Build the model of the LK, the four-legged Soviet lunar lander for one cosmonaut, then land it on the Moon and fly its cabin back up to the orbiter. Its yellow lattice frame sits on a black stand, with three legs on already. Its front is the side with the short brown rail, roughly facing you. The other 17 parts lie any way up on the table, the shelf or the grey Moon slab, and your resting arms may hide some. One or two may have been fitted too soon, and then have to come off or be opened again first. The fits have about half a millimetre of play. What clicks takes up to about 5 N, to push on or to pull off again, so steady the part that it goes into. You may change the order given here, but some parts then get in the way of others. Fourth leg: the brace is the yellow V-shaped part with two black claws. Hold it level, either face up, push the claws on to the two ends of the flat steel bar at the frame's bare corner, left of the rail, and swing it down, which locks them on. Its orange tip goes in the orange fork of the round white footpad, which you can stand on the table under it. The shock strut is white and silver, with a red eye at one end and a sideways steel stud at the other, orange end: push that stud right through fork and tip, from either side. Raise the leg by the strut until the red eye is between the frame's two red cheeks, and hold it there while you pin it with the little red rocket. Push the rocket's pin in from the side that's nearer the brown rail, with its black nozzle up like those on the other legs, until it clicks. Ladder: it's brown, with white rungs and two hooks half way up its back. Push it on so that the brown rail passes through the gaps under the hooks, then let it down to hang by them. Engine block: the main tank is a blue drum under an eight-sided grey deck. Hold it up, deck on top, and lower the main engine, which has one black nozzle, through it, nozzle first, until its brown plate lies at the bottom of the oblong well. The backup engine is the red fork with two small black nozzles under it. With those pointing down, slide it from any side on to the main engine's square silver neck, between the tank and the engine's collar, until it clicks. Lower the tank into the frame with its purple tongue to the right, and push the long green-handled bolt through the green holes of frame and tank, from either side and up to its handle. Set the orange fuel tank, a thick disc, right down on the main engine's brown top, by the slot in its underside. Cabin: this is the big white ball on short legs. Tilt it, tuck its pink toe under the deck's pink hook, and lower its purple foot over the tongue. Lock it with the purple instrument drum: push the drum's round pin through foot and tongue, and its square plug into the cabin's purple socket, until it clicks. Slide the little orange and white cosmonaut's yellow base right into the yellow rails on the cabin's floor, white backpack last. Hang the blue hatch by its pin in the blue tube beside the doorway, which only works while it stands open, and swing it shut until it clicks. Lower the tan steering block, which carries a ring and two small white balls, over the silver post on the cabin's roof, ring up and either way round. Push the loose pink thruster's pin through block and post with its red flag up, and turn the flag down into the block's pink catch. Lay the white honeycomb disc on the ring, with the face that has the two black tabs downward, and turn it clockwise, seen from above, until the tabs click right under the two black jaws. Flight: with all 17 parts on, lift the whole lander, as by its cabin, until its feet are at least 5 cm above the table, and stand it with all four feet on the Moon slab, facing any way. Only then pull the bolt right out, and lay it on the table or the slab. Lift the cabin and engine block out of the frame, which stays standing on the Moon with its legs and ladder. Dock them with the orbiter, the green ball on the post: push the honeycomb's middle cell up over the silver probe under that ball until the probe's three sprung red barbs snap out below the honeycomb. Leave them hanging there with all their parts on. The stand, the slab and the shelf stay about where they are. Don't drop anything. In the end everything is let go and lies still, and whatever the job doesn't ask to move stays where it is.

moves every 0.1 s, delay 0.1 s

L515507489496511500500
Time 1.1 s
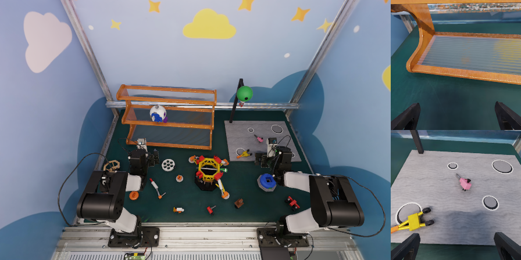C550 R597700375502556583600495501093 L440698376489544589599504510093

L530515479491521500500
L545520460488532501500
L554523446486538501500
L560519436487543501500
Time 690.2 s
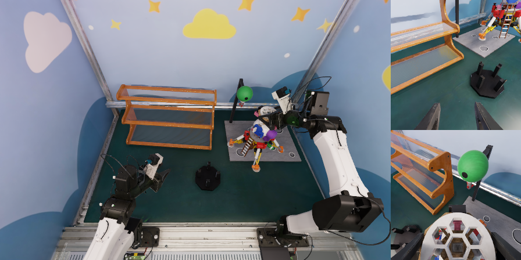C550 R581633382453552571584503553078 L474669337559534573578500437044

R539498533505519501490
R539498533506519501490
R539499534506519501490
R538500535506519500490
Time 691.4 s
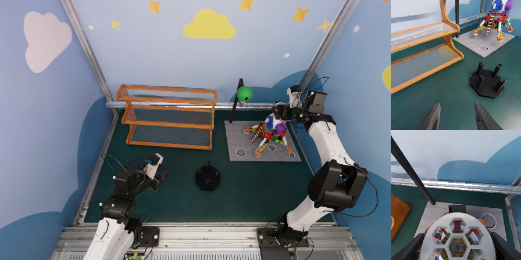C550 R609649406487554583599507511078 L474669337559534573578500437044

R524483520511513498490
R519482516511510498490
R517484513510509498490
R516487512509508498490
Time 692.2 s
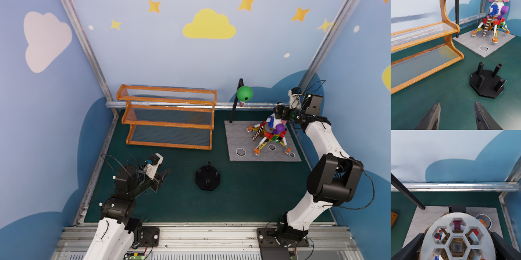C550 R613655409492553584600507505078 L474669337559534573578500437044

R513485508508507497490
R512482508509506497490
R512479509509506497490
R512479509509506497490
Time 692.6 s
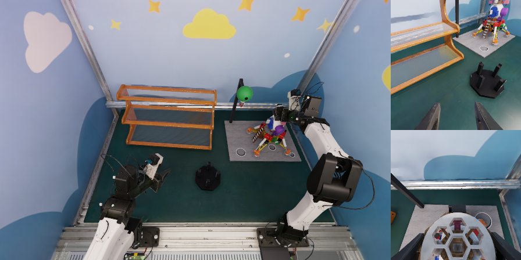C550 R613656409493553584600507504078 L474669337559534573578500437044

R512478508509506497490
R512479508509506497490
R512479508508506497490
R512479508508506497490
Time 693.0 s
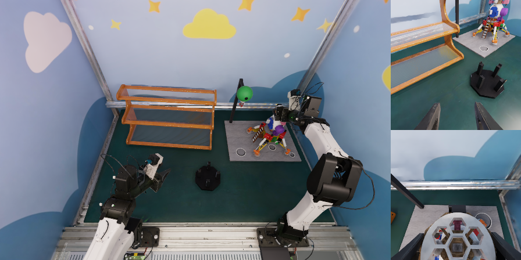C550 R613656409493553584600507504078 L474669337559534573578500437044

R512479508508506497490
R512479508508506497490
R512479508508506497490
R512479508508506497490
R512479508508506497490
R511479508508506498490
R508481507507504498490
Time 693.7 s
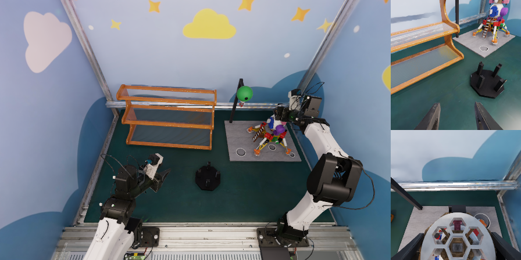C550 R615655410496552586600506501078 L474669337559534573578500437044

R505483505506503498490
R503486504505501499490
R501487503504501499490
R501488503504500499490
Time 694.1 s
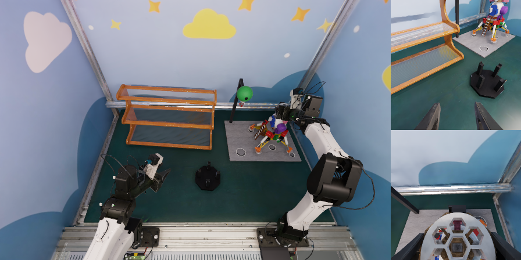C550 R616654411498550587600505500078 L474669337559534573578500437044

R501488503504500499490
R501488503504500499490
R501488503504500499490
R501488503504500499490
R500488503504500499490
R500488503504500499490
R500488503504500499490
R500488503504500499490
R501491503504501499490
R501493503505501500490
R502497503505501500490
R502501503504501500490
R502508501
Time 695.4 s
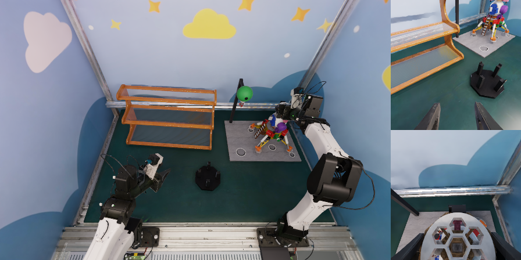C550 R617652412498547588600505499078 L474669337559534573578500437044

R502514499
R502518498
R501517498
R500513499
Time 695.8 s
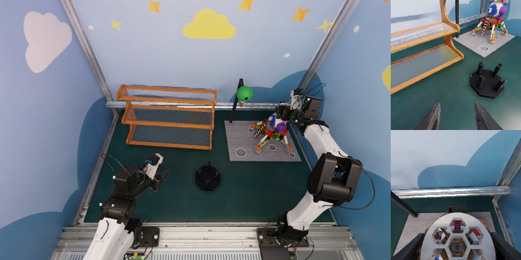C550 R617655411499547588600505499078 L474669337559534573578500437044

R500511500
R500511500501501501490
R500512500
R500512500
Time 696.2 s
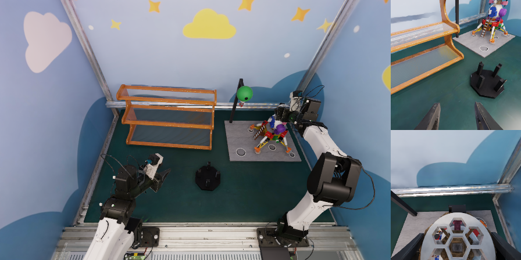C550 R617657411499547588600506498078 L474669337559534573578500437044

R500511500
R500510499
R500510499
R500510499
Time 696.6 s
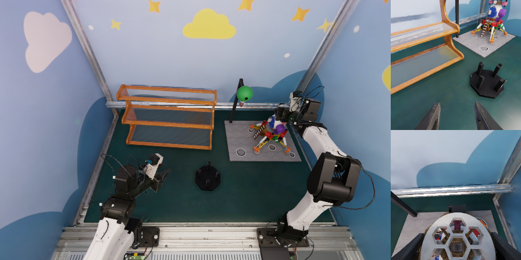C550 R617657411499546589600506498078 L474669337559534573578500437044

R500510499
R500510499
R500510499
R500510499
R500508499
R500506500
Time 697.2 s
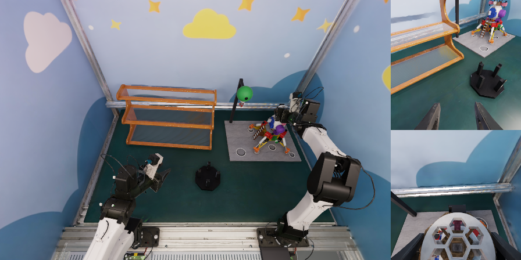C550 R617658411499546589600506498078 L474669337559534573578500437044

R500506499
R500506499
R500506499
R500506499
R500506499
R500506499
R500506499
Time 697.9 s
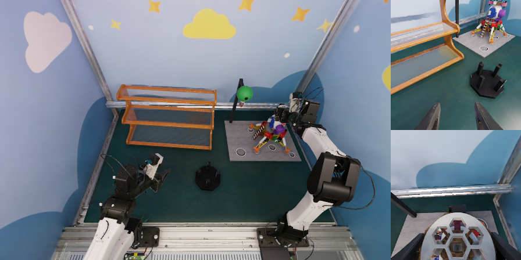C550 R617658411499545589600506498078 L474669337559534573578500437044

R500506499
R499506499
R499520493492500501490
R498534487485500503490
R498539485483501503490
R496553478478501505490
R495566471472501506490
R495569470471501506490
R495568470471501506516
R495568471471501506516
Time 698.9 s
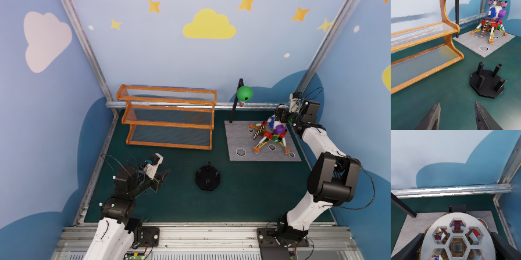C550 R617658411499546589600506498079 L474669337559534573578500437044

R495567471471501506513
R494576466468501507500
R494575466468501507500
R494573467469501506500
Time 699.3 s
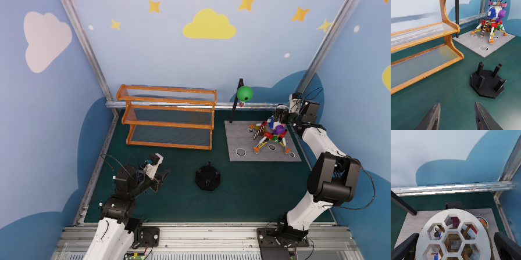C550 R617660410499548588600507498092 L474669337559534573578500437044

R494571468470501506500
R494569469471501506500
R494568470472501506500
R494568470472501506500
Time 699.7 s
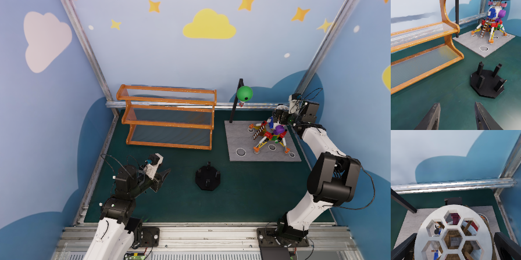C550 R617661410498549587600507498092 L474669337559534573578500437044

R494568470472501506500
R494567470472501506500
R494568470472501506500
R494568470472501506500
R494568470472501506500
R494568470472501506500
R494568470472501506500
R500500500500500500500
R500500500500500500500
R500495500
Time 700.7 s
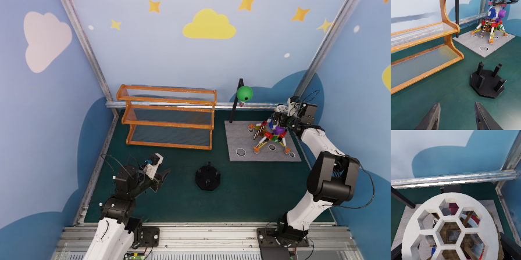C550 R617662410499549587600507497092 L474669337559534573578500437044

R498506494495500501500
R497512491492500502500
R498512492493500502500
R499507496496500501500
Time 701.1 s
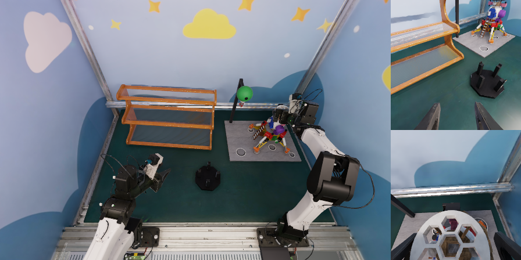C550 R618660412500545589600506497092 L474669337559534573578500437044

R499506498497500501500
R498509496495500501500
R498514494493500502500
R498518492491500502500
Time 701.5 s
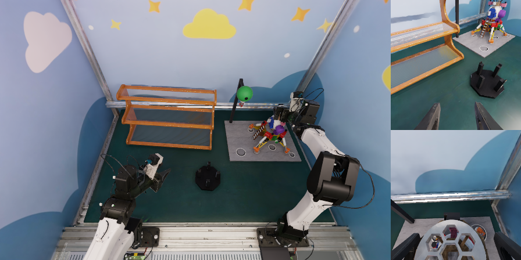C550 R618656414501539592600505498092 L474669337559534573578500437044

R497520492490500502500
R497521491490500502500
R497522491489500502500
R497522491489500502500
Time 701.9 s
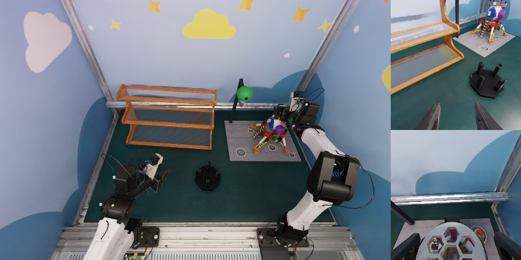C550 R618655414501538592600504498092 L474669337559534573578500437044

R497523490489500502500
R497523490489500502500
R497523490489500502500
R497523490489500503500
R497523490489500503500
R497523490489500503500
R497523490489500502500
R500500500500500500500
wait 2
R499506498497500501500
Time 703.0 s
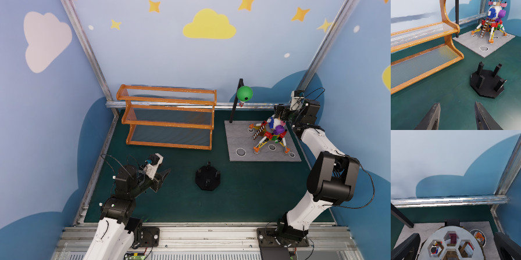C550 R618653415501534594600503498092 L474669337559534573578500437044

R499511496495500501500
R498517494492500502500
R497528489486500503500
R496534486483499504500
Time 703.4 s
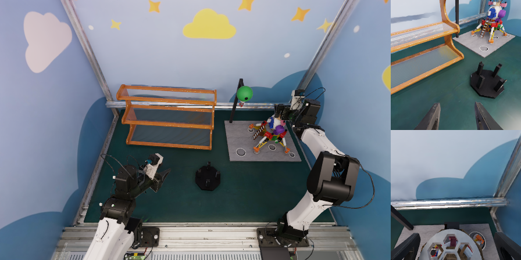C550 R618653415501534594600504498092 L474669337559534573578500437044

R496532487484499503500
R497527489487500503500
R497527489487500502500
R497526489487500502500
R497526489487500502500
R497526489487500502500
R497526489487499502500
R497526489487499502500
R497526489487499502500
R497526489487500502500
R497526489487500502500
R497526489487500502500
R497526489487500502500
R497526489487500502500
R500500500500500500500
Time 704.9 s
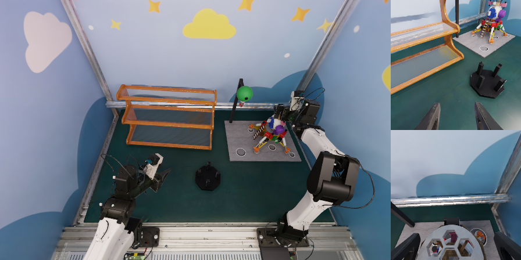C550 R618655414500537593600505498092 L474669337559534573578500437044

R500500500
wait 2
R499507498497500501500
R498520492491500501500
R498526490488500502500
R498526490488500502500
R499525490488500502500
R498524490489500502500
R498524490489500502500
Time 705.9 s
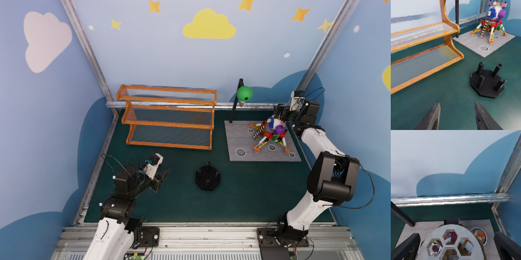C550 R618655414500537593600505498092 L474669337559534573578500437044

R498524491489500502500
R498525491489500502500
R498525491489500502500
R498525491489500502500
R498525491489500502500
R498525491489500502500
R499523491489500501500
R499523491490500501500
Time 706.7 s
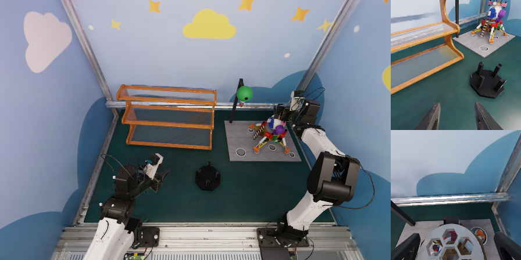C550 R618655414500538593600505498092 L474669337559534573578500437044

R499523492490500501500
R499523492491500501500
R499523493491500501500
R499523492491500501500
R499523492491500501500
R499523492491500501500
R499523492491500501500
R499523492491500501500
R500500500500500500500
